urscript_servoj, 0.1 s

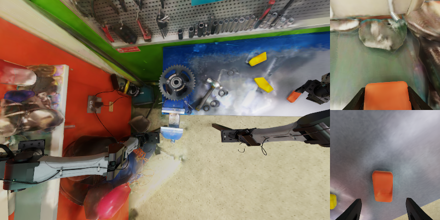R joints -54 115 89 -63 -1 -12, 224 -619 58, 1 0 -100, -68 -74 -1, 65. L joints 81 82 121 -75 -5 -3, 38 644 431, 4 80 -60, 100 -6 -1, 58. Camera 150 -11 826, 5 19 -98, -6 -98 -20
servoj([-0.9455, 2.0138, 1.5563, -1.1077, -0.0097, -0.2041]) # right
rq_move(76) # right
servoj([1.4111, 1.4380, 2.1038, -1.3068, -0.0864, -0.0493]) # left
rq_move(94) # left

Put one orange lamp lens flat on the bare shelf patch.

servoj([-0.9452, 2.0233, 1.5053, -1.0781, -0.0081, -0.2125]) # right
rq_move(72) # right
servoj([1.4248, 1.4529, 2.0989, -1.2823, -0.0489, -0.0399]) # left
rq_move(133) # left
